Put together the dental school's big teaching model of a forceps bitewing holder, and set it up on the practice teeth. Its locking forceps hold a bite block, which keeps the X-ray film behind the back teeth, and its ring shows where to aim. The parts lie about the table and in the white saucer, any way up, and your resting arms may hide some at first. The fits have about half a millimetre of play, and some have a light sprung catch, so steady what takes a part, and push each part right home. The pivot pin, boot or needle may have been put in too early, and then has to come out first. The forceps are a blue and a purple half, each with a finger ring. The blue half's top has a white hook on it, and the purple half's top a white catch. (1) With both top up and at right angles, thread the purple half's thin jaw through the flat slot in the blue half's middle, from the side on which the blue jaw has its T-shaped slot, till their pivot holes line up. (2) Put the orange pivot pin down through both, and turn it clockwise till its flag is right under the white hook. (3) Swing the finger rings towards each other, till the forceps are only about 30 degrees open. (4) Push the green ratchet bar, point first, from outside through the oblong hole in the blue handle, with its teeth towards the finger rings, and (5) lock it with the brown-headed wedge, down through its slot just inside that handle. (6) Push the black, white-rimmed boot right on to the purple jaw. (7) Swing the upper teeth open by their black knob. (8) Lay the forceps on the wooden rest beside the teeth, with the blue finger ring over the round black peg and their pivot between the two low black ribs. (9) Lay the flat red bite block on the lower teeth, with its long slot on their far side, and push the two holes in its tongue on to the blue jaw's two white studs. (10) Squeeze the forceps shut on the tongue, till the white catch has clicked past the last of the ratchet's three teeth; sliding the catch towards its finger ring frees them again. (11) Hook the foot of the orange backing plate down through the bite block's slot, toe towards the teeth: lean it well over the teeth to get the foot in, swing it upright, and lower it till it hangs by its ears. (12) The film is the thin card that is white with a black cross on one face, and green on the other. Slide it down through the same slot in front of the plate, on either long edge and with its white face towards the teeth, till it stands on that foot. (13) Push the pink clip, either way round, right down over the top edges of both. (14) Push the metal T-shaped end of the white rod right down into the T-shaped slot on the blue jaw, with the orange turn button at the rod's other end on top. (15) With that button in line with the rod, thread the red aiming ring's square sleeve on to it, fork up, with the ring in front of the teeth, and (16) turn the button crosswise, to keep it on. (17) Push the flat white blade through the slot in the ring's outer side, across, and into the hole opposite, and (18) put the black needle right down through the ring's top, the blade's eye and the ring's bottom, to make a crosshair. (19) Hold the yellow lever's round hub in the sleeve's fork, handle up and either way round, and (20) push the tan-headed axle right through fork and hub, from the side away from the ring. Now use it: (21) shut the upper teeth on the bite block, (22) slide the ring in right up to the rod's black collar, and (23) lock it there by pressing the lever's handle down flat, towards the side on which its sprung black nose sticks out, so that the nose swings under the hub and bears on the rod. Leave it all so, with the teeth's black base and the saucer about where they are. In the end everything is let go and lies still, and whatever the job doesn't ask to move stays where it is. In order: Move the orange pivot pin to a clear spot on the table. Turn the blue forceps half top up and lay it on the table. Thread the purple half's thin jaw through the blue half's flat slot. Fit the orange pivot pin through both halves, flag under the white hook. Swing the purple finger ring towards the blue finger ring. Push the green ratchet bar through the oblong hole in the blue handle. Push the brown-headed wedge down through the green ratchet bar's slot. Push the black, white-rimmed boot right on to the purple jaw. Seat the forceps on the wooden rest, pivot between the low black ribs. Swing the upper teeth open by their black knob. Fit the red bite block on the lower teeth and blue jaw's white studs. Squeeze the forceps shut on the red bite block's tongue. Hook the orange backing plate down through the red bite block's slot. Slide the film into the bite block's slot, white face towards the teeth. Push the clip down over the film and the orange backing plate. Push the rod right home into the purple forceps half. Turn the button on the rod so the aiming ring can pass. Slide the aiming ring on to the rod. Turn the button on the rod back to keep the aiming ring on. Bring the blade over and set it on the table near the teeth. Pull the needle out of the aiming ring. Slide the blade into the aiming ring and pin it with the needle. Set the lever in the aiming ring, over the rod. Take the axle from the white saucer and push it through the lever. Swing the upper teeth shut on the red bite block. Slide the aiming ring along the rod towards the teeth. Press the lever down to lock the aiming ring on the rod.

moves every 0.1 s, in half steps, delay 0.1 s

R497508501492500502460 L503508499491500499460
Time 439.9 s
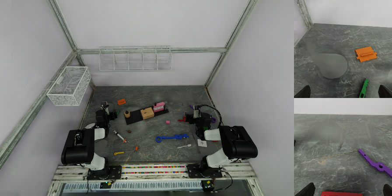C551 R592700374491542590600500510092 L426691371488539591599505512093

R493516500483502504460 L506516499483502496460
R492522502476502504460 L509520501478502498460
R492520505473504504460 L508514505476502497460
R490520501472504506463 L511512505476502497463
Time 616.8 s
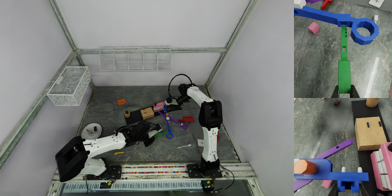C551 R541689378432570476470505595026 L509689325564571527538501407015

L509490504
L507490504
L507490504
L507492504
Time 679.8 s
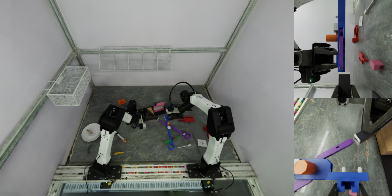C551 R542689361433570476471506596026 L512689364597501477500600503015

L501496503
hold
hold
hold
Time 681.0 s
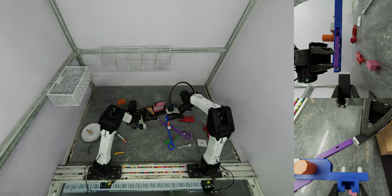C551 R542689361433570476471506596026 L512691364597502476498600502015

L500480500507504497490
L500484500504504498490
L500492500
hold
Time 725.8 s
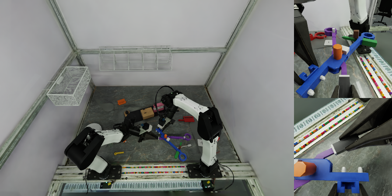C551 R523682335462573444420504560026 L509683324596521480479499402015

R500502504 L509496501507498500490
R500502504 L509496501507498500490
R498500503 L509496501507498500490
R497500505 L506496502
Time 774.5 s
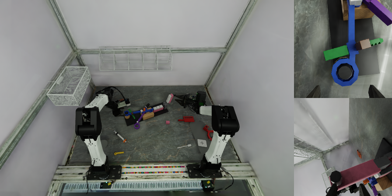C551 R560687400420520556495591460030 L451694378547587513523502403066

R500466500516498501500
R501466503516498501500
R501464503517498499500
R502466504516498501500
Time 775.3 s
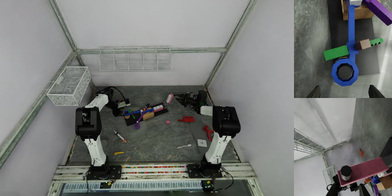C551 R560683400419516557495594466030 L451694378547587513523502403066

hold
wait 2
R510496488491500499500
R522490474482500498500
R535486461472504492500
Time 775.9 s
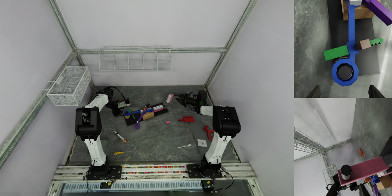C551 R561682399419518556496593464030 L451694378547587513523502403066

R541484450466510486500
R533504448458512480500
R526528448450514478500
R522554447444516476500
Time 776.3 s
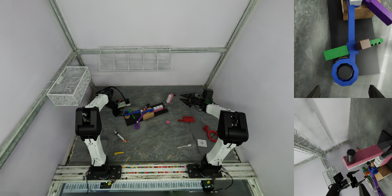C551 R566676393423530557501589454030 L451694378547587513523502403066

R523568446440516476500
R522570443441518474500
R520562444443516473500
R519558441443516473500
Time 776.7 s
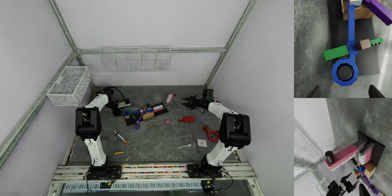C551 R570683386432551552505574433030 L451694378547587513523502403066

R518556443445516472500
R514558440443516473500
R516560439442516472500
R516562439441518474500
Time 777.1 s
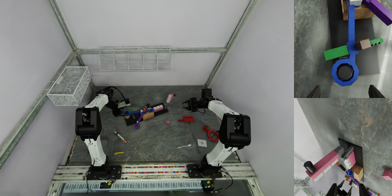C551 R571687381442569544508558419030 L451694378547587513523502403066

R517564440439520473500
R516572439438520474500
R515578436436518473500
R514576438440518476500
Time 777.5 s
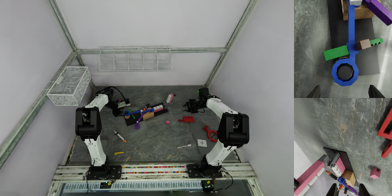C551 R572692376453582532508540409030 L451694378547587513523502403066

R513568442443516478500
R513558447451514480500
R512544455460512484500
R509538456464510486500
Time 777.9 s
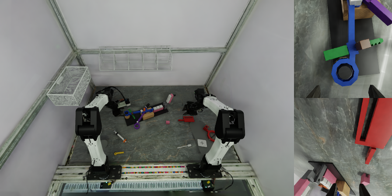C551 R573697373461590520506524403030 L451694378547587513523502403066

R508536458465510487500
R507538459465510487500
R506540457465508487500
R505540458465508487500
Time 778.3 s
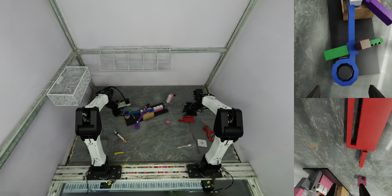C551 R573699371464592515504517402030 L451694378547587513523502403066

R503538462467506488500
R504532464472506489500
R505526466475506491500
R504522467478504493500
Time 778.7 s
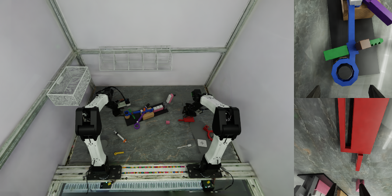C551 R573701371466594511504512401030 L451694378547587513523502403066

R504520467478504493500
R504520467480504494500
R503520469480504494500
R504518472482504495500
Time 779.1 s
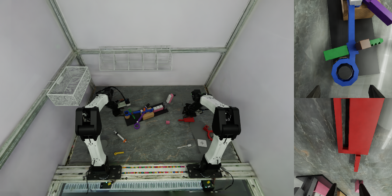C551 R573702369467594508503510400030 L451694378547587513523502403066

R502514478486502496500
R501506487492502497500
R502500494
hold
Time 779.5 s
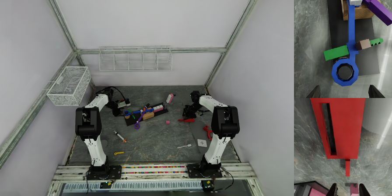C551 R573704367469595502502503400030 L451694378547587513523502403066

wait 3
R494510506
R492522509
R487528509500500500500
R487534506
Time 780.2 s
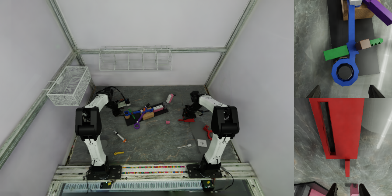C551 R573705367469595502502503400030 L451694378547587513523502403066

R491532503
R494530501
R496530500
R494530498
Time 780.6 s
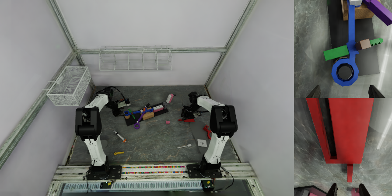C551 R571708368469595502502503400030 L451694378547587513523502403066

R494530498
R493530500
R495530497498500499500
R494530494497498501500
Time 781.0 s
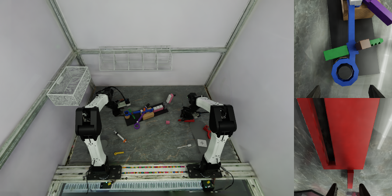C551 R570711368469595502502503400030 L451694378547587513523502403066

R497524493
R499520494
R498514496
R498514496
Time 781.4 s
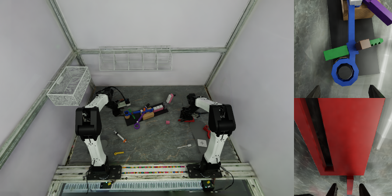C551 R570712367469595502502502400030 L451694378547587513523502403066

R499514494
R499512494
R498510496
R498506499
hold
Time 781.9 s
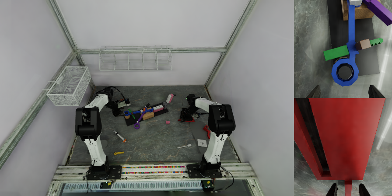C551 R570714367470595501502502400030 L451694378547587513523502403066

hold
hold
hold
R500500500498500499470
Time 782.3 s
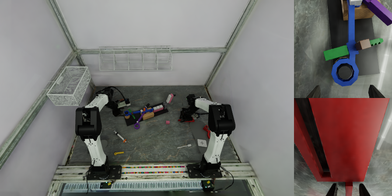C551 R570714367470595501502502400030 L451694378547587513523502403066

R501500498498500499470
R500500500498500499489
R500500500500500500493
R500498500500500500493
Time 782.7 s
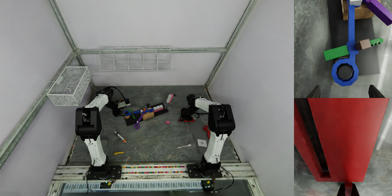C551 R570714367470595501502502400008 L451694378547587513523502403066

R500498500500500500493
R496470488496498500493
R490440475494498498493
R468432461497490501493
R449430453504484500493
R440434449511482502493
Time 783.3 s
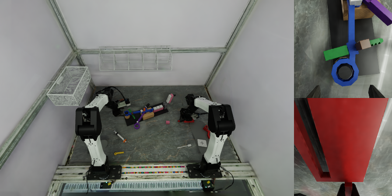C551 R566709363470595497507499400008 L451694378547587513523502403066

R439454440509482501493
R444468436504484500493
R444476436502484501493
R460478455504490500493
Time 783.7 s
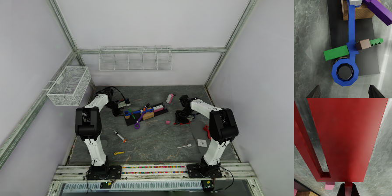C551 R555705352470595493521500402008 L451694378547587513523502403066

R459480457506490502493
R455482452508488503493
R445484446508486503493
R454484461508488503493
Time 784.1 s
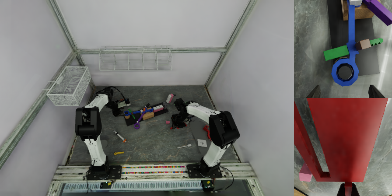C551 R547704342472595490531499405008 L451694378547587513523502403066

R453488465509490504493
R451494461508488505493
R445498453508486505493
R452494464508488505493
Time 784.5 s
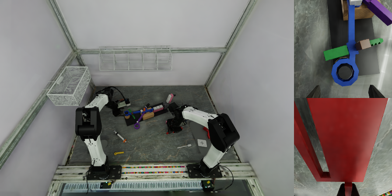C551 R540706334474596487540498409008 L451694378547587513523502403066

R460500474510492506493
R467508481510496506493
R470512483507496507493
R470508488507496507493
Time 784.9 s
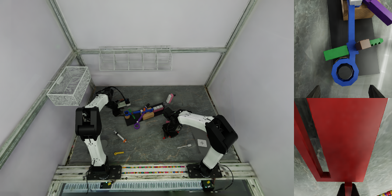C551 R534709327474596485547499412008 L451694378547587513523502403066

R473506494509498508493
R479508496506500506493
R487510499505500503493
R491512503505502503493
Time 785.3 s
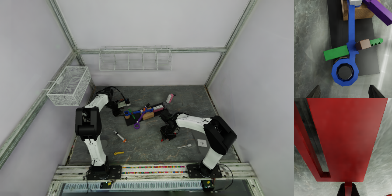C551 R531710325473595487549502413008 L451694378547587513523502403066

R495516504
R499514502
R498510503
R499510502502502501493
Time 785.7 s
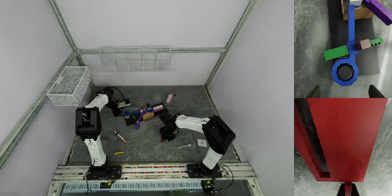C551 R531713325473595487549502413008 L451694378547587513523502403066

R499506502
R499504502
hold
hold
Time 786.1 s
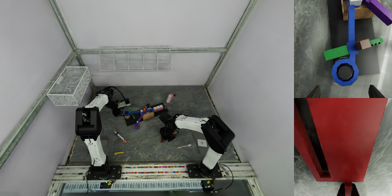C551 R531714325473595487549501413008 L451694378547587513523502403066

hold
R501500503502502501514
R499500502502502501512
R499498502502502501510
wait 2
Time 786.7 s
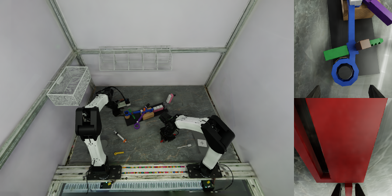C551 R531714325473595487548502412019 L451694378547587513523502403066

hold
R502492501
R507486500500500500500
R511480498498498499500
R514476497
R511466502
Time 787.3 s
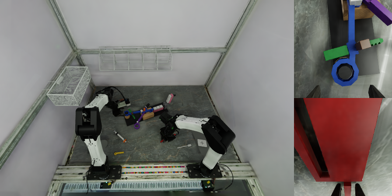C551 R532713325473595487548501412019 L451694378547587513523502403066

R505456510501500503500
R502460515
R501470513
R501482506
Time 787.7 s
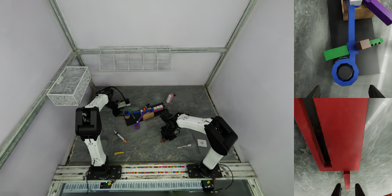C551 R532709326473595487547501412019 L451694378547587513523502403066

R501486503
R500486504
R500486504
R498488506
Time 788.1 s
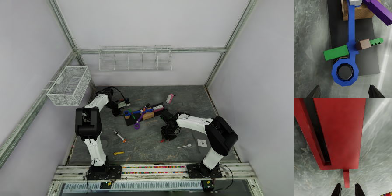C551 R533709325474595486548501412019 L451694378547587513523502403066

R498490506
R500494504
hold
hold
